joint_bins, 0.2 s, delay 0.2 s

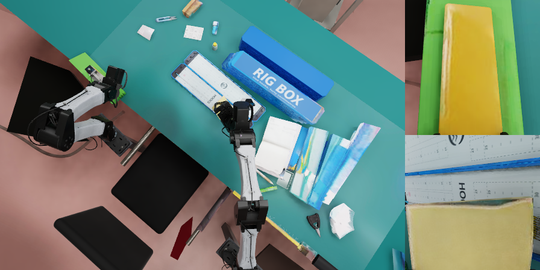R joints 45 145 129 -35 -19 60, 408 91 79, 19 65 -73, -6 -74 -67, 81. L joints 23 69 22 -24 -36 -59, 149 572 24, 1 64 -77, 100 -4 -2, 43. Camera 160 -37 1091, 11 11 -99, 68 -73 -1

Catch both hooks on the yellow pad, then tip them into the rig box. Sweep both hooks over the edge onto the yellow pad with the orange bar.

135 129 146 95 149 126 192 127 128 128 129 127 128 180
